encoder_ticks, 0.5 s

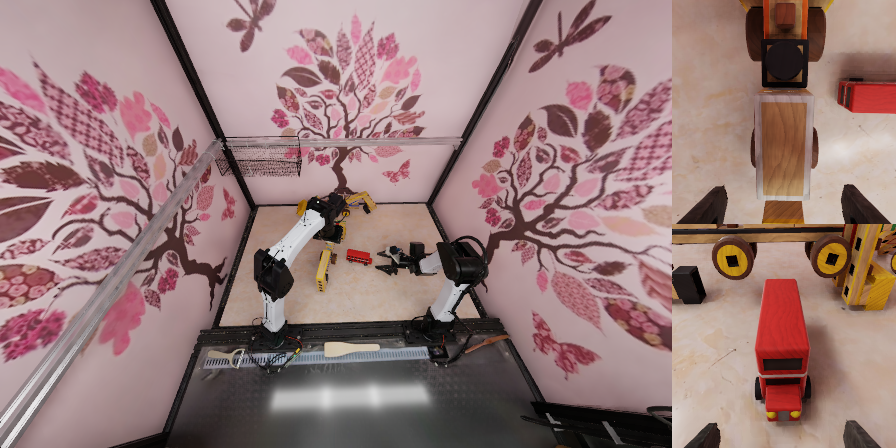R joints -1 108 30 32 -68 -43, 308 -153 44, 28 92 -27, 96 -29 0, 69. L joints -34 109 112 -81 -5 -20, 336 90 201, 22 -4 -98, -25 -97 -1, 64. Camera -140 80 871, 64 -3 -77, -4 -100 0
2040,3272,2389,2412,1277,1558,69,1665,3285,3325,1126,1995,1826,64

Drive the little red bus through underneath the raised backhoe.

2040,3293,2394,2428,1274,1556,70,1665,3285,3325,1126,1995,1826,64
